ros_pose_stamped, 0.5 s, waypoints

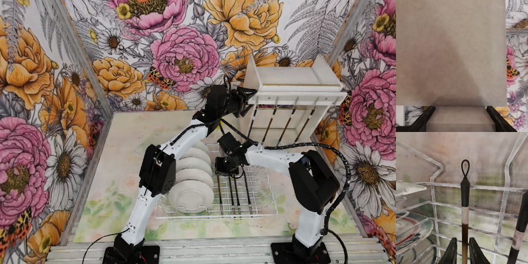R 315 -34 51, 14 36 -92, 2 -93 -36, 16. L 492 -166 333, 44 -90 -1, 1 -1 100, 59. Camera -137 63 868, 65 -1 -76, -2 -100 -1
right_pose: {position: {x: 0.3146, y: -0.0336, z: 0.0508}, orientation: {x: -0.980, y: 0.004, z: -0.070, w: 0.184}}
right_gripper: {position: 0.0157}
left_pose: {position: {x: 0.4923, y: -0.1660, z: 0.3325}, orientation: {x: 0.693, y: 0.164, z: 0.156, w: 0.684}}
left_gripper: {position: 0.0593}

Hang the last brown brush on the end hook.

right_pose: {position: {x: 0.3149, y: -0.0324, z: 0.0425}, orientation: {x: -0.980, y: 0.004, z: -0.073, w: 0.182}}
right_gripper: {position: 0.0155}
left_pose: {position: {x: 0.4926, y: -0.1661, z: 0.3326}, orientation: {x: 0.693, y: 0.164, z: 0.156, w: 0.684}}
left_gripper: {position: 0.0468}
